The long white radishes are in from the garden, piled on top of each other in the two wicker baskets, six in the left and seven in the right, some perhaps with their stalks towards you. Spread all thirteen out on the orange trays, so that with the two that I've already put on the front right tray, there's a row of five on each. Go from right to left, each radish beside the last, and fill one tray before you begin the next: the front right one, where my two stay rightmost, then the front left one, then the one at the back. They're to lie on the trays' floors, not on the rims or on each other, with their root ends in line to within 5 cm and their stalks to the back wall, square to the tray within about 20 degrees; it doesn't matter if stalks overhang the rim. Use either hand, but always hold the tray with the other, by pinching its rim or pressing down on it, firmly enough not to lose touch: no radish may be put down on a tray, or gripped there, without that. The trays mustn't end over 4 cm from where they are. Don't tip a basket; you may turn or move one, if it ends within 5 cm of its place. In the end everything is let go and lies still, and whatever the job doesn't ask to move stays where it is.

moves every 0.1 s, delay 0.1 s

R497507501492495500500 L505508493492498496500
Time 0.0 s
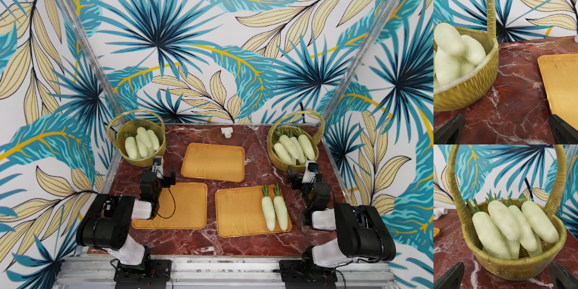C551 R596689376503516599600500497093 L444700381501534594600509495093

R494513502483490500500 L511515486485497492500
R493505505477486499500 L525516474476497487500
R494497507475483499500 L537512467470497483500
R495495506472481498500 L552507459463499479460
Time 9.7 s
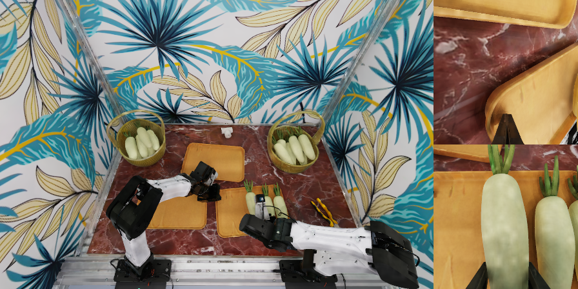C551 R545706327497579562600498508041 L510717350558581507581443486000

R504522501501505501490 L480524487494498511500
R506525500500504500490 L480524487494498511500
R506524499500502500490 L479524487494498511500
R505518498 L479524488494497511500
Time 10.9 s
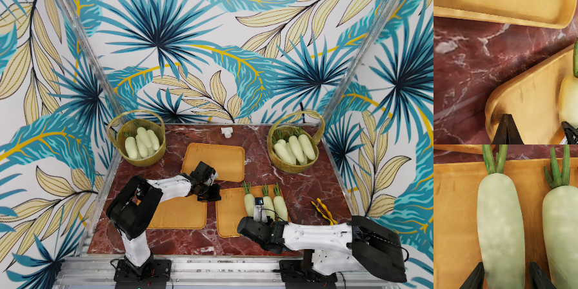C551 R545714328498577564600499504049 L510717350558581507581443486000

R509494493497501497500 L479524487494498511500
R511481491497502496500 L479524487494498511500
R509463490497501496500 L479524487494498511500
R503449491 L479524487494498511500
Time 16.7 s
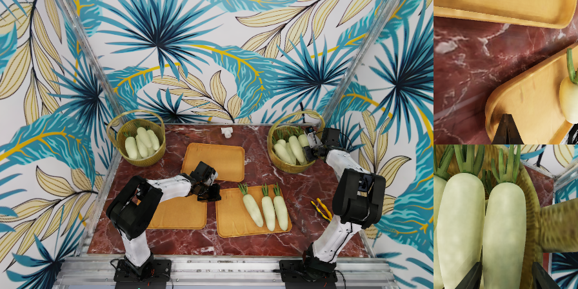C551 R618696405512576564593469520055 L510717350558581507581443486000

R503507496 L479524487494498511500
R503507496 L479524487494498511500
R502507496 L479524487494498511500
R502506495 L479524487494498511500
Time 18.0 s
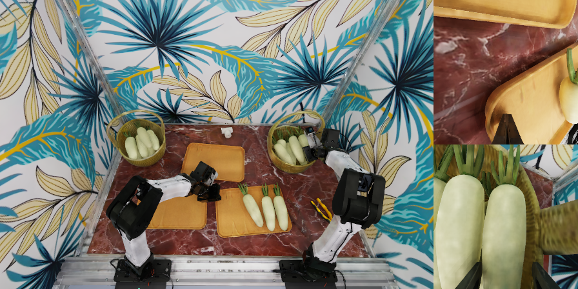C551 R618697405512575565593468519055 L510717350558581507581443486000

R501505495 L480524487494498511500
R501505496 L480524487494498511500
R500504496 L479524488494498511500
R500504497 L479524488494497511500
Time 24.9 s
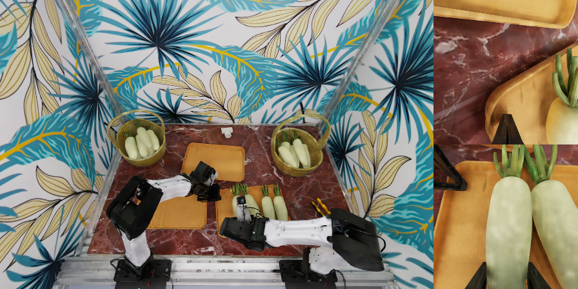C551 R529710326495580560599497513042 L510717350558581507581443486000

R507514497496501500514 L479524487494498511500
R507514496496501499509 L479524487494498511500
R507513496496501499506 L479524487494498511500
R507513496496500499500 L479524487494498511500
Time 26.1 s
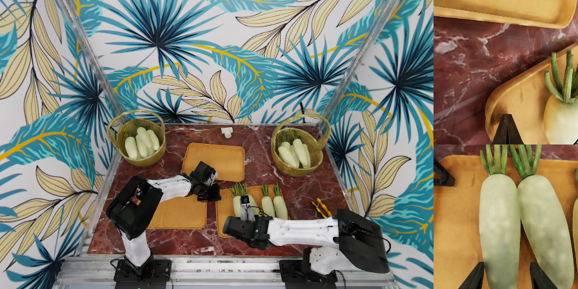C551 R533710325498582557599494511051 L510717350558581507581443486000

R508457498500495497500 L479524487494498511500
R521471509500491495500 L479524487494498511500
R528478519500487494500 L479524487494498511500
R540480532501486495512 L479524487494498511500
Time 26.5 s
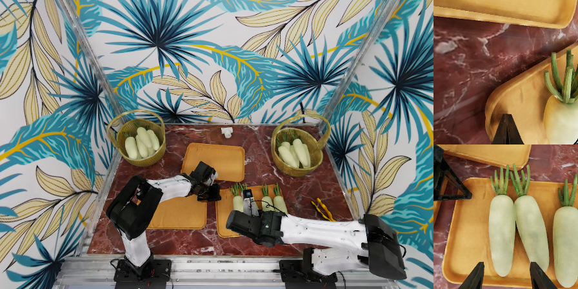C551 R534695326494582557599497516051 L510717350558581507581443486000

R547482537502483495512 L479524487494498511500
R548483540502484497507 L479524487494498511500
R543481541503483500500 L479524487494498511500
R539482543504484501500 L479524488494498511500
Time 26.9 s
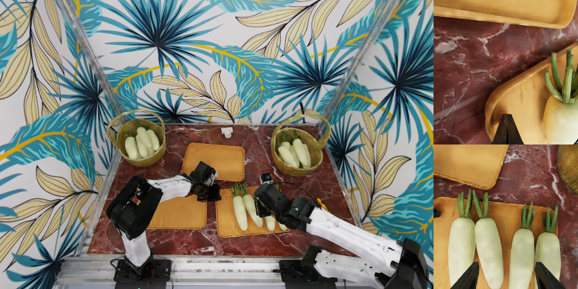C551 R554689340494581558598495518061 L510717350558581507581443486000

R537482544505484502500 L479524487494498511500
R538482548506485503500 L479524487494498511500
R539478553507486504500 L479524487494498511500
R541475559509488504500 L479524487494498511500
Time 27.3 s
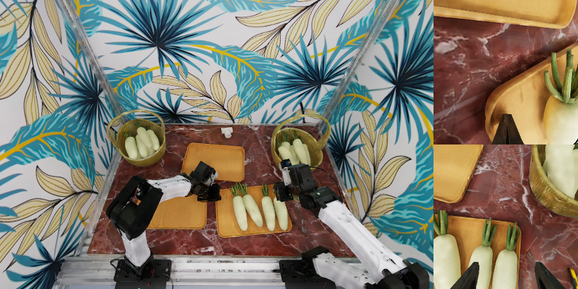C551 R571687351493582557598495519061 L510717350558581507581443486000

R543473562510489504500 L479524487494498511500
R545476562510490504500 L479524487494498511500
R548478561510492503500 L479524487494498511500
R544480556509493503500 L479524487494498511500
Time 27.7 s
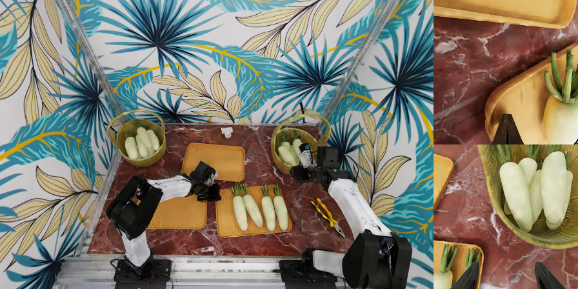C551 R593684371491581558598498519061 L510717350558581507581443486000

R541481551508494502500 L479524487494498511500
R532483542507495502500 L479524487494498511500
R525485534506497502500 L479524487494498511500
R514488521504498502500 L479524487494498511500
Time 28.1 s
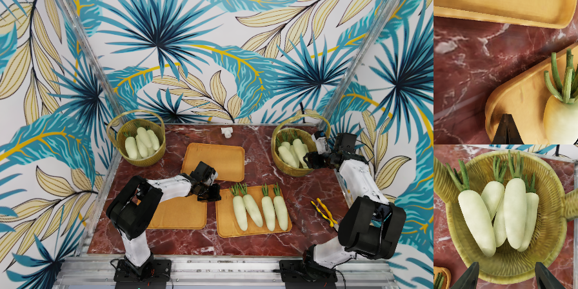C551 R609682385490578562598498518061 L510717350558581507581443486000

R507490515503498502500 L479524487494498511500
R501491509503498502500 L479524487494498511500
R498493506502498502500 L479524487494498511500
R497494505502498502500 L479524487494498511500
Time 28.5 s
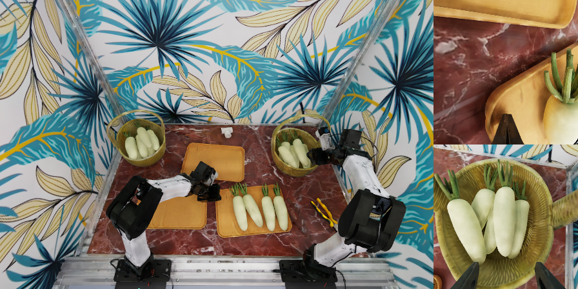C551 R613681388490577563598498518061 L510717350558581507581443486000

R497494505502498502500 L479524487494498511500
R497494505502498501500 L479524487494498511500
R497494505502498501500 L479524487494498511500
R498494505 L479524487494498511500
R498495504 L479524487494498511500
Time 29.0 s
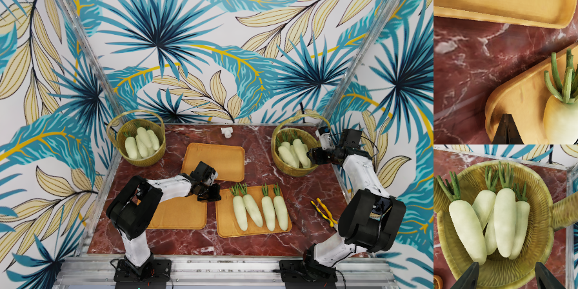C551 R613680389489576563598499519061 L510717350558581507581443486000

R499498502 L479524487494498511500
L479524487494498511500
L479524487494498511500
L479524487494498511500
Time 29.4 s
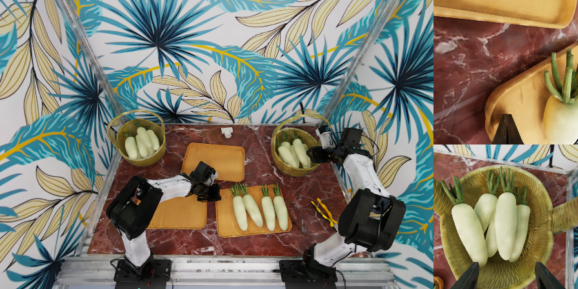C551 R612679390488576564598499520061 L510717350558581507581443486000

L479524487494498511500
L479524487494498511500
R500507505497502499507 L479524487494498511500
R501513509495503499507 L479524487494498511500
R500524518492504498505 L479524487494498511500
R496533523489504497500 L479524487494498511500
R493535526490503497500 L479524487494498511500
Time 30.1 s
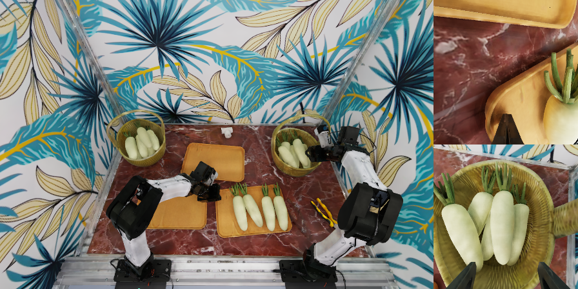C551 R613684393489579560598499519068 L510717350558581507581443486000

R494534525492502497500 L479524487494498511500
R497530519496502498500 L479524487494498511500
R499526517500502498500 L479524488494498511500
R498524515502502499500 L479524487494498511500
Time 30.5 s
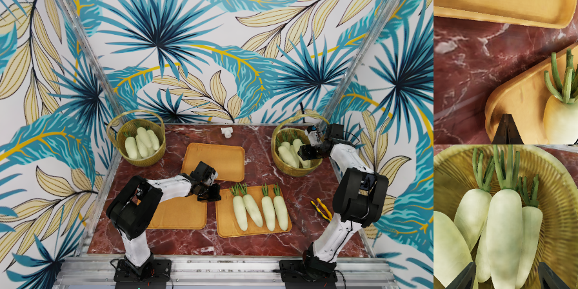C551 R611696400489584553598500520068 L510717350558581507581443486000

R497525515503502499500 L479524487494498511500
R497523509501502499500 L479524487494498511500
R496521503499502499500 L479524487494498511500
R497513500 L479524487494498511500
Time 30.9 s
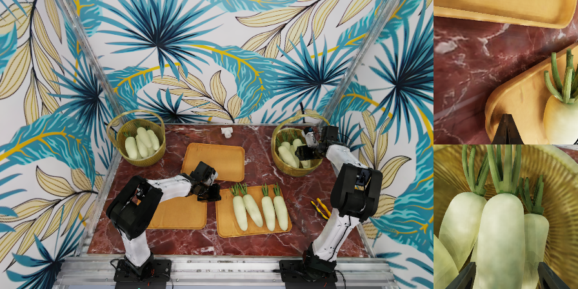C551 R610701404489583554598499520068 L510717350558581507581443486000

R498508500 L479524487494498511500
R498508499 L479524487494498511500
R498508498 L479524487494498511500
R498508498 L479524487494498511500
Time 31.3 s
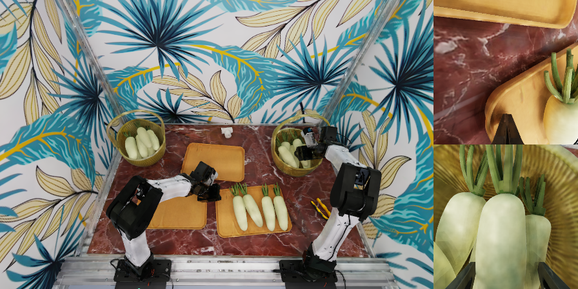C551 R610702405490583554598499520068 L510717350558581507581443486000

R498509498 L479524487494498511500
R498508498499501500460 L479524487494498511500
R498507497498501500460 L479524487494498511500
R496507496497500501477 L479524487494498511500
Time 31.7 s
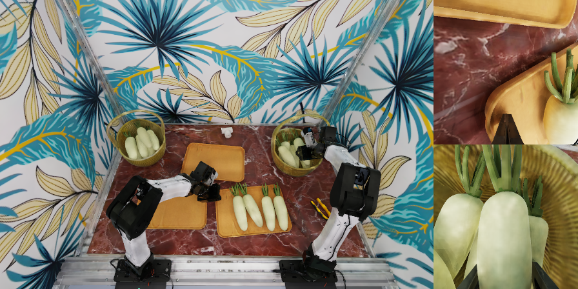C551 R610702406492583556598498518049 L510717350558581507581443486000

R498506495497500501483 L479524487494498511500
R498506495497500501483 L479524487494498511500
R498506495497499501483 L479524488494498511500
R497496495499499502490 L479524487494498511500
R496486495501499503490 L479524487494498511500
R496472495504500504490 L479524487494498511500
R496458496508500504490 L479524487494498511500
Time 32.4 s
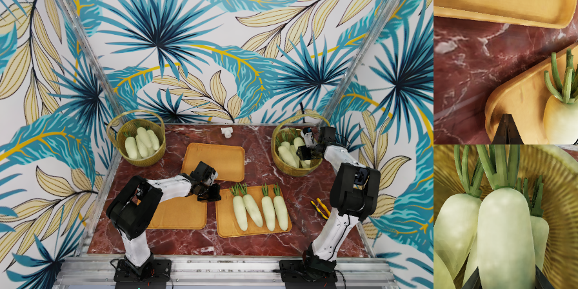C551 R610702405492583555598498518046 L510717350558581507581443486000

R493448490513503504490 L479524487494498511500
R493438489520505502490 L479524487494498511500
R489433483520507500490 L479524487494498511500
R487431482518508499490 L479524487494498511500
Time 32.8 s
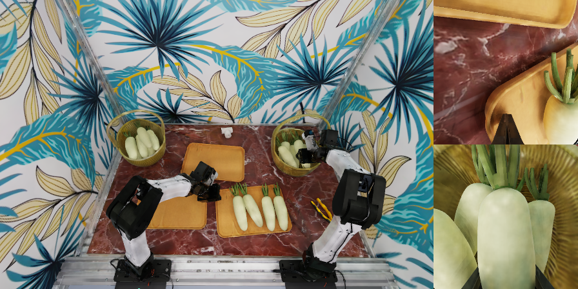C551 R607698397490582557599503514046 L510717350558581507581443486000

R485435476513509498490 L479524487494498511500
R485443466507510497490 L479524487494498511500
R484457453502512497490 L479524487494498511500
R482468444500512498490 L479524487494498511500
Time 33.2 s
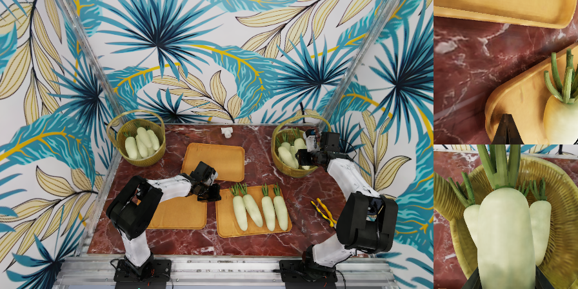C551 R599685388494578563600501508046 L510717350558581507581443486000

R477478441499513498490 L479524487494498511500
R473482442499514498490 L479524487494498511500
R464486449501513499490 L479524487494498511500
R459491454503513499490 L479524487494498511500
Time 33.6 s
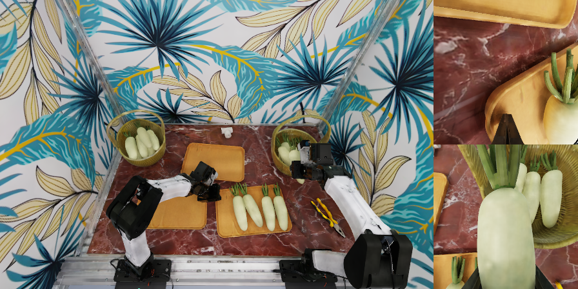C551 R587682368498582558600501502046 L510717350558581507581443486000

R455495459504513500490 L479524487494498511500
R454496463504513501490 L479524487494498511500
R451497468505512502490 L479524487494498511500
R448499472506512503490 L479524487494498511500
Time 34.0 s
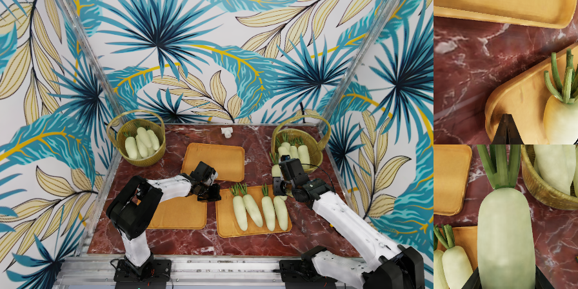C551 R566686352499584554600500502046 L510717350558581507581443486000

R443505475505510503490 L479524487494498511500
R440510479504509503490 L479524487494498511500
R438510482503507503490 L479524487494498511500
R433505485504505505490 L479524488494498511500
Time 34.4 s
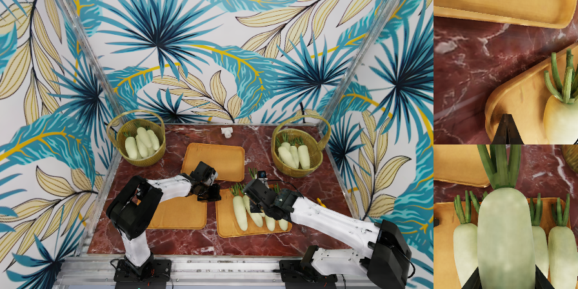C551 R544695338501587549600496505046 L510717350558581507581443486000

R433499490505504507490 L479524487494498511500
R435499490505502507490 L479524487494498511500
R445497496506502507490 L479524487494498511500
R452495500506500506490 L479524487494498511500
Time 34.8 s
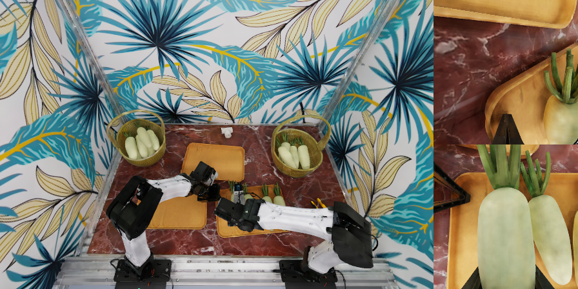C551 R525703329502589545599494508046 L510717350558581507581443486000

R466497506507500507490 L479524487494498511500
R476500510507500507490 L479524487494498511500
R486498512507501506490 L479524487494498511500
R493497512507501503490 L479524487494498511500
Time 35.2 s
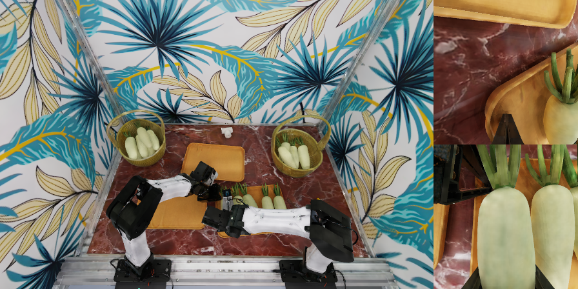C551 R516708327499589545599495510046 L510717350558581507581443486000

R495493511506501503490 L479524487494498511500
R495489511506501503490 L479524488494498511500
R495487511506501503490 L479524487494498511500
R495487511506501503490 L479524487494498511500
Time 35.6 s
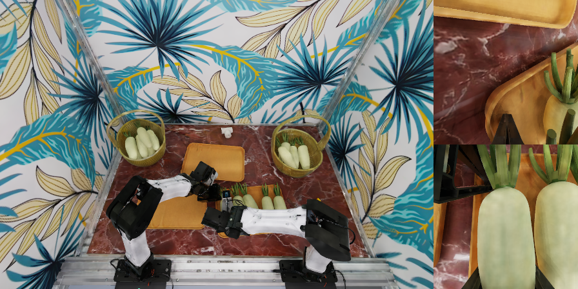C551 R516710327500589545599495510046 L510717350558581507581443486000

R495487511506501503490 L479524487494498511500
R495487511506501503490 L479524487494498511500
R495488510506501503490 L479524487494498511500
R496489508505500503490 L479524487494498511500
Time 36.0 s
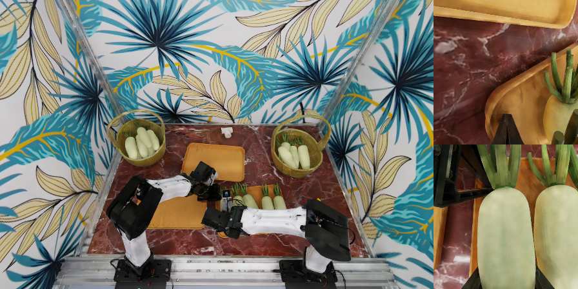C551 R516710328499588547599495510046 L510717350558581507581443486000

R496490506503500503490 L479524487494498511500
R497491504 L479524487494498511500
R497493503 L479524487494498511500
R498494502 L479524487494498511500
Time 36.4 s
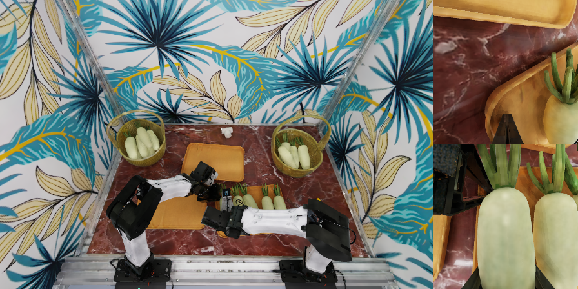C551 R515708329498587550599496509046 L510717350558581507581443486000

R498497501 L479524487494498511500
R498498500 L479524487494498511500
L479524487494498511500
L479524487494498511500
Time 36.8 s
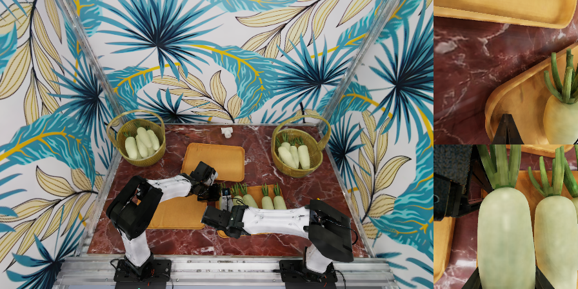C551 R515707329497586550599497510046 L510717350558581507581443486000

L479524487494498511500
L479524487494498511500
L479524487494498511500
R504505500 L479524487494498511500
R508509500499501501490 L479524487494498511500
R507517500 L479524487494498511500
R508524500 L479524487494498511500
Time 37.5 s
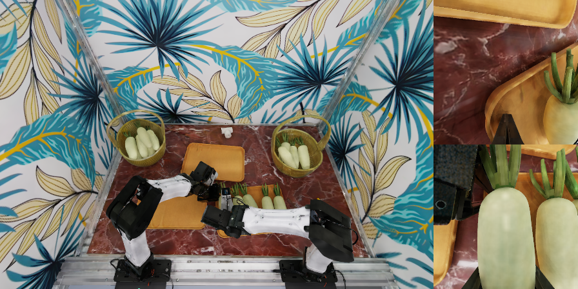C551 R515707330496586551600499510046 L510717350558581507581443486000

R505527499 L479524487494498511500
R503529498 L479524487494498511500
R505529496498500498490 L479524487494498511500
R507528495497500496490 L479524487494498511500
